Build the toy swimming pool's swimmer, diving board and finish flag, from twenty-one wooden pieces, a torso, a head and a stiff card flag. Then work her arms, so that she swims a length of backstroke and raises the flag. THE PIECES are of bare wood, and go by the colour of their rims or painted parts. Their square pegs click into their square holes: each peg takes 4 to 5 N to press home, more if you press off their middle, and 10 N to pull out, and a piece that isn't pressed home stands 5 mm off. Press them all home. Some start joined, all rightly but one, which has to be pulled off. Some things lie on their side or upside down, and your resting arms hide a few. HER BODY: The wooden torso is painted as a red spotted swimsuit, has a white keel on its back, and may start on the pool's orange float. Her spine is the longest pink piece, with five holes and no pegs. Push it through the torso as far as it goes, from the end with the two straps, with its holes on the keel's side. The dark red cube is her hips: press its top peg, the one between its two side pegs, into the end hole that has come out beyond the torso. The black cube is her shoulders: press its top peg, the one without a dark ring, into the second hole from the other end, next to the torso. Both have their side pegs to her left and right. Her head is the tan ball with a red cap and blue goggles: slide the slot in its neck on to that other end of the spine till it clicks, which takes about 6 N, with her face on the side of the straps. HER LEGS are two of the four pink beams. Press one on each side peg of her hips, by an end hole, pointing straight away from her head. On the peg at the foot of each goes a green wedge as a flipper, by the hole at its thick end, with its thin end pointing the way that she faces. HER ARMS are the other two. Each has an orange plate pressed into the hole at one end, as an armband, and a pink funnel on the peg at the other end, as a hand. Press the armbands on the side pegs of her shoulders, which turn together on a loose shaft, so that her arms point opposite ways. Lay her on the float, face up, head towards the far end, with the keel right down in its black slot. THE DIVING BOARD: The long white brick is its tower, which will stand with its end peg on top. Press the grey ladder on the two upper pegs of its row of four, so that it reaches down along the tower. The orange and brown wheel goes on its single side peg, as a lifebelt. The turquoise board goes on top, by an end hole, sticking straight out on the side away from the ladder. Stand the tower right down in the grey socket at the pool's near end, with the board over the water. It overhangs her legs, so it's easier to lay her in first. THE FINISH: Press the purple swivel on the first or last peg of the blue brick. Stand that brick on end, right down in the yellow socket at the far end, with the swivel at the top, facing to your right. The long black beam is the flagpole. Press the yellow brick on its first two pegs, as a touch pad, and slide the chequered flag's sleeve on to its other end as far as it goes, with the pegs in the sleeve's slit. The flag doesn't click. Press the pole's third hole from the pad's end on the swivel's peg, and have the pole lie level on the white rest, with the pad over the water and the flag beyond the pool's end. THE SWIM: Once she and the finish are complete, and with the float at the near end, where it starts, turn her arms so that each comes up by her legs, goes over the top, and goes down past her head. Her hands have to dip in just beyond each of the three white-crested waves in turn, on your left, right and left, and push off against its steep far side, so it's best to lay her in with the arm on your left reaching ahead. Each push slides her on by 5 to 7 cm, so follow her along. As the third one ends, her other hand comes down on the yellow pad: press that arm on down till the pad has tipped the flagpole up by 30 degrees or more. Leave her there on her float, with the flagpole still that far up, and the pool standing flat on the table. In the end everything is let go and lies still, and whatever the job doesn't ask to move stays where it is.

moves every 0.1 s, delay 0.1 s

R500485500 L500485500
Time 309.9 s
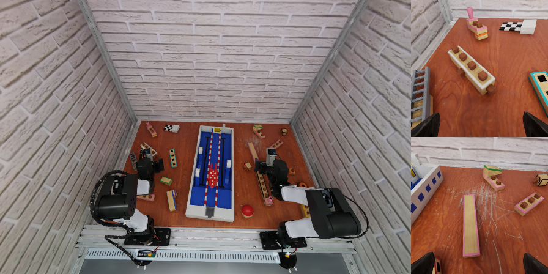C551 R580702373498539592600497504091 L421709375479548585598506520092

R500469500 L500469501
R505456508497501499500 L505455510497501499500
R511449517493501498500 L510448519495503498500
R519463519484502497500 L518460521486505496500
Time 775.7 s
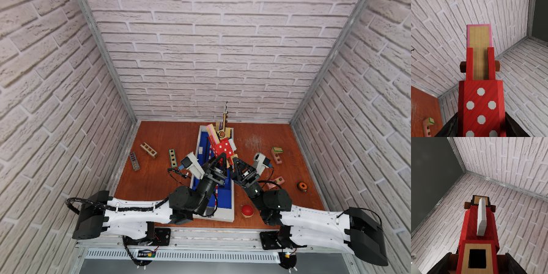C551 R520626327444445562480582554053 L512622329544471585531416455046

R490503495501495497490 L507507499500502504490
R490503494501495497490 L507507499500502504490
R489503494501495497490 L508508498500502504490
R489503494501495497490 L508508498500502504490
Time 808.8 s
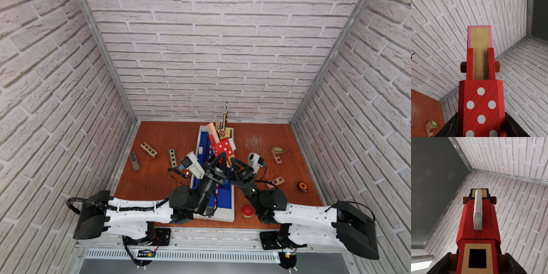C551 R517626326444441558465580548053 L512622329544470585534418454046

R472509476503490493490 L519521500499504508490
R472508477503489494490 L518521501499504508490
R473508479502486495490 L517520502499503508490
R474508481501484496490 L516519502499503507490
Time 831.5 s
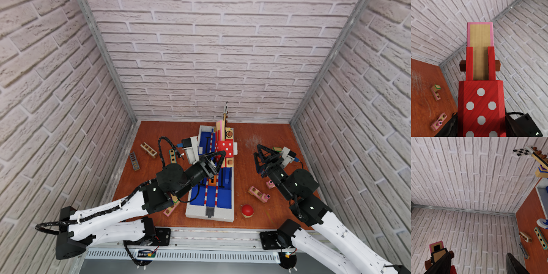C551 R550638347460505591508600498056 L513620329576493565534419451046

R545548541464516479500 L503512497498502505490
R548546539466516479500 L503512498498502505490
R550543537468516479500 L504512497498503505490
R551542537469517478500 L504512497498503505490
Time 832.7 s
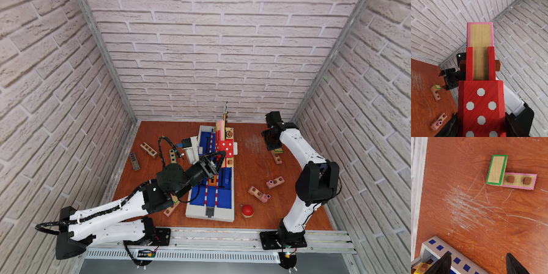C551 R589690391525590535525529408056 L513620329576493565534419451046

R551534513479514477500 L503512497498502505490
R544523504485511481500 L503512498498502505490
R538515500489509483500 L504512497498503505490
R532509496492508486500 L504512497498503505490
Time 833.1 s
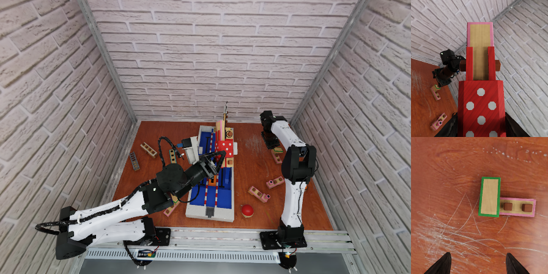C551 R597703397539591517520510402056 L513620329576493565534419451046

R529506498495507488500 L504512497498502505490
R527506498496505489500 L504512497498502505490
R526505498497505490500 L504512498498502505490
R525504498498504490500 L504512497498503505490
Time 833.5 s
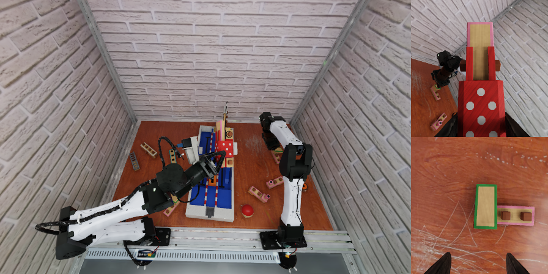C551 R600707397542590512518505402056 L513620329576493565534419451046

R523503499499504491500 L504512497498503505490
R522503499499503491500 L504512497498503505490
R522505498498503491500 L504512497498502505490
R521505497498503491500 L503512497498502505490
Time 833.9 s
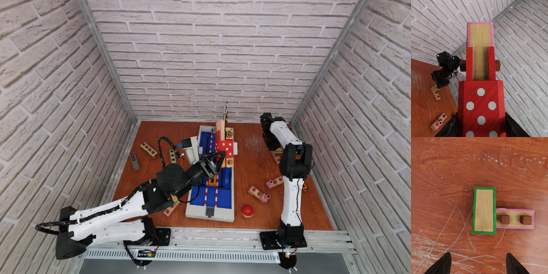C551 R601707397542590512517505402056 L513620329576493565534419451046

R521505497498503491500 L503512498498502505490
R520504496498503491500 L504512497498503505490
R520503496498503491500 L504512497498503505490
R520502496498503491500 L504512497498503505490
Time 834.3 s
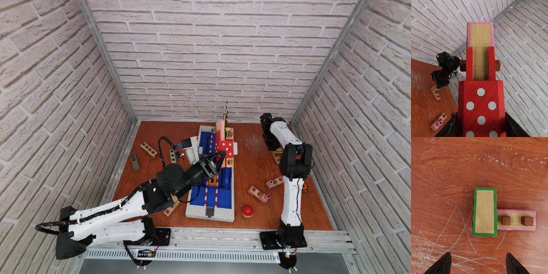C551 R601708397542590512517505402056 L513620329576493565534419451046

R520501496498503491500 L503512497498502505490
R520501497498503491500 L503512498498502505490
R520501497498503491500 L503512498498502505490
R520501496498503491500 L504512497498502505490
R520501497498503491500 L504512497498503505490
R520501497498503491500 L504512497498503505490
R520501497498503491500 L504512497498503505490
R520501497498503491500 L504512497498502505490
R520501497498503492500 L503512498498502505490
R518501497498502492500 L503512498498502505490
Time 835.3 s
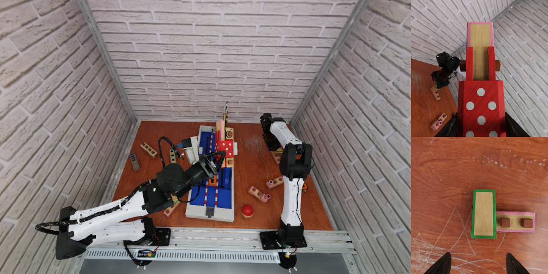C551 R603709397544589511516504401056 L513620329576493565534419451046

R513499498499502494500 L504512497498503505490
R509497498499501495500 L504512497498503505490
R507497498499501495500 L504512497498502505490
R507497499500501495500 L503512497498502505490
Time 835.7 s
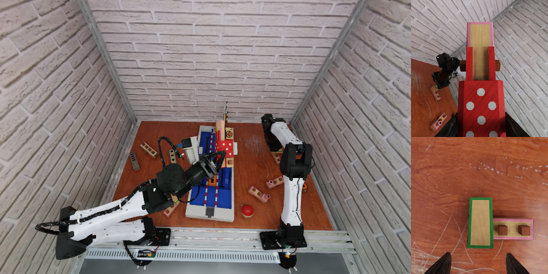C551 R604709397546588510515503401056 L513620329576493565534419451046

R507498499500501496500 L503512498498502505490
R506498500500501496500 L504512497498503505490
R506498499499501496500 L504512497498503505490
R506498499499501496500 L504512497498503505490
R506497499500501496500 L503512497498502505490
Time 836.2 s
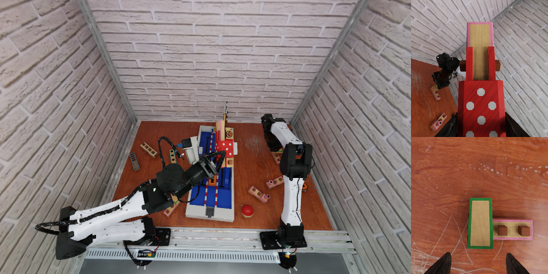C551 R604710397546588510515503401056 L513620329576493565534419451046

R506496500501501496500 L503512498498502505490
R506495500501500496500 L503512498498502505490
R506495500500500496500 L504512497498502505490
R509502499500501496500 L504512497498502505490
R511506500500501496500 L504512497498503505490
R512510500500501496500 L504512497498503505490
R511508500500501496500 L504512497498503505490
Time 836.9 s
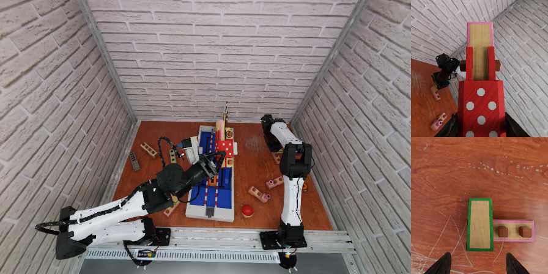C551 R605711397546588509515503401056 L513620329576493565534419451046

R511508500500500496500 L503512497498502505490
R510508500500500496500 L503512498498502505490
R510509500500500496500 L503512498498502505490
R510508501500500496500 L504512497498503505490
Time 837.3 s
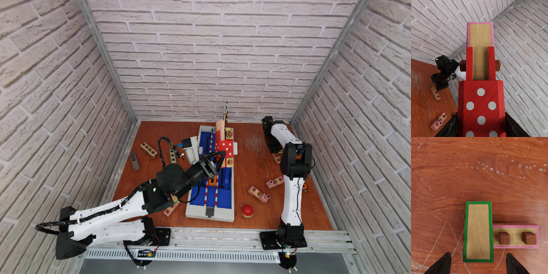C551 R606714397546588510514503401056 L513620329576493565534419451046

R510508501499500496500 L504512497498503505490
R510507500499499496500 L504512497498502505490
R509505499499499496500 L503512497498502505490
R508502499499499496500 L503512498498502505490
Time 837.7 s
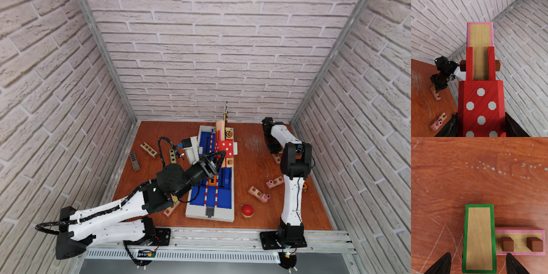C551 R607717397546588510514503401056 L513620329576493565534419451046

R508500500499500496500 L504512497498503505490
R507499500499500496500 L504512497498503505490
R507499500499500496500 L504512497498503505490
R507498500500500496500 L504512497498502505490
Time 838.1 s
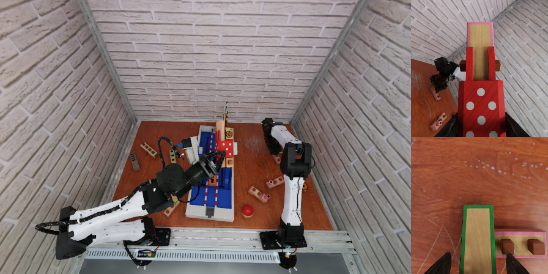C551 R607717397546588509514503401056 L513620329576493565534419451046

R507497500500500496500 L504512497498502505490
R507497500500500496500 L503512498498502505490
R507497500500500496500 L504512497498503505490
R507497500500500496500 L504512497498503505490
R507497499500500496500 L504512497498503505490
R507497499499500496500 L503512497498502505490
R507497499499500496500 L503512498498502505490
R507497499499500496500 L503512498498502505490
R507496499500500496500 L504512497498503505490
R507497499499500496500 L504512497498503505490
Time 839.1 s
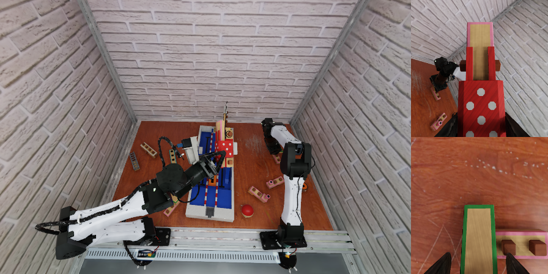C551 R607717397547588510514504401056 L513620329576493565534419451046

R507497499499500497500 L504512497498502505490
R506497499499500497500 L504512497498502505490
R506497500500500497500 L503512498498502505490
R505497500500500497500 L504512497498503505490
R505497500 L504512497498503505490
R505497500 L504512497498503505490
R505497500 L504512497498502505490
R505497500 L503512497498502505490
R505497500 L503512498498502505490
R505497500 L504512497498503505490
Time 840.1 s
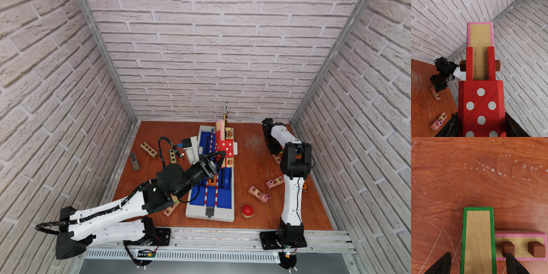C551 R608717397547588510514503401056 L513620329576493565534419451046

R504497500 L504512497498503505490
R504498500 L504512497498503505490
R503498500 L504512497498502505490
R503498500 L503512497498502505490
R503498500 L503512498498502505490
R503498500 L504512497498503505490
R503498500 L504512497498503505490
R503498500 L504512497498503505490
R503498500 L504512497498502505490
R503498500 L503512498498502505490
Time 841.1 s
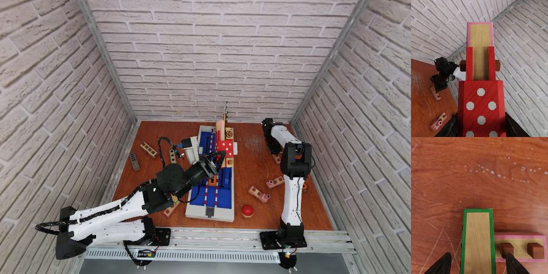C551 R608717397548587509514503401056 L513620329576493565534419451046

R502499500 L503512498498502505490
L504512497498503505490
L504512497498503505490
L504512497498502505490
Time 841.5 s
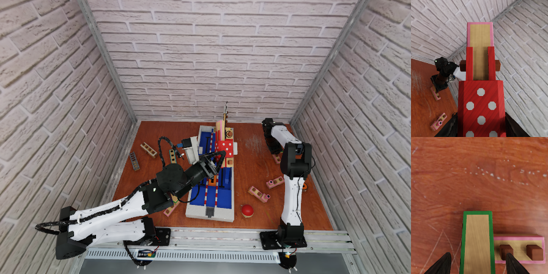C551 R609717397549587509514503401056 L513620329576493565534419451046

L504512497498502505490
R500499500500499500460 L503512498498502505490
R500499500500499500460 L504512497498503505490
R500499500500500500462 L504512497498503505490
R500500500500500500471 L504512497498503505490
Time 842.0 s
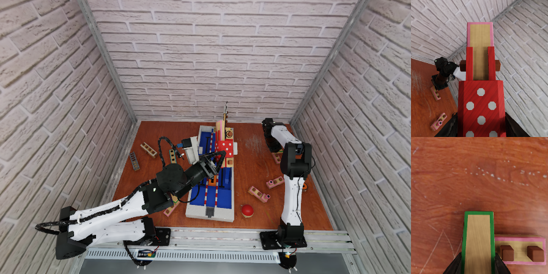C551 R609717397549587509514503401030 L513620329576493565534419451046

R500500500500500500471 L504512498498502505490
R500499500500500500471 L503512497498502505490
L503512498498502505490
L504512497498503505490
L504512497498503505490
L504512497498503505490
L503512498498502505490
L503512497498502505490
L504512497498502505490
L503512498498502505490
L504512497498503505490
L504512497498503505490
L504512497498503505490
L504512497498502505490
L503512498498502505490
L503512498498502505490
L504512497498503505490
L504512497498503505490
L504512497498502505490
L503512498498502505490
L503512498498502505490
L504512497498503505490
L504512497498503505490
L504512497498503505490
L503512497498502505490
L504512497498502505490
L503512498498502505490
R500487500 L505518501498505504490
R500473500 L506523504497508504490
R499469498 L508532508497511503490
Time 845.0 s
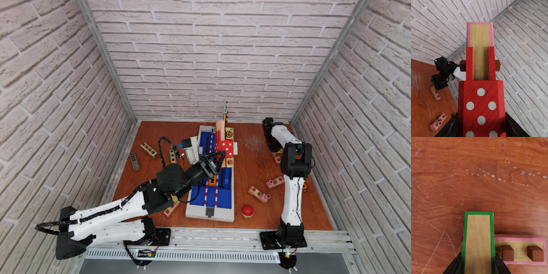C551 R609714398549586511514504401031 L512622330576493564533420451046

R498471494499498500490 L510536510496515502490
R495475489498497499490 L514540509496519500490
R493472488498495499490 L517541508496522500490
R485456484500489498490 L518540506496524499490
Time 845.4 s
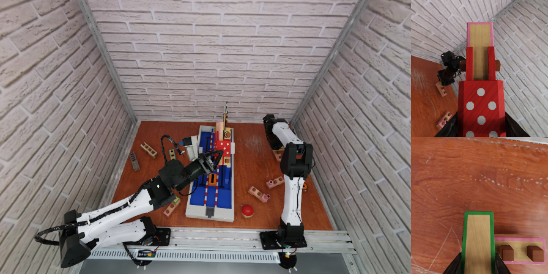C551 R609710397549587509516501401031 L512633338581494559530419450046

R477441480502483497490 L517537505496525498490
R464431472503475495490 L516535504496526497490
R456428468503469494490 L515535505496526497490
R452434464502465492490 L514536505496527497490
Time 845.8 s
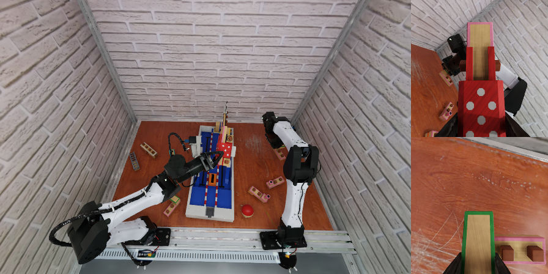C551 R600693390549585519535501406030 L515645345589495545521416449046

R452441464502463491490 L512537505497527497490
R452448464502463490490 L511538505497527498490
R451451464502462490490 L510538504497527499490
R450455464503462489490 L510536504497526500490
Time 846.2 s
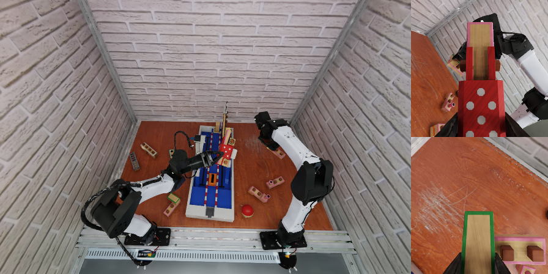C551 R583676378544581538568497427030 L518660352596495528510414450046

R450458462504462489490 L509529505498525499490
R450463461505462488490 L508521505499523499490
R451466461506463488490 L507520504498521500490
R450470461507463488490 L505519502497518501490
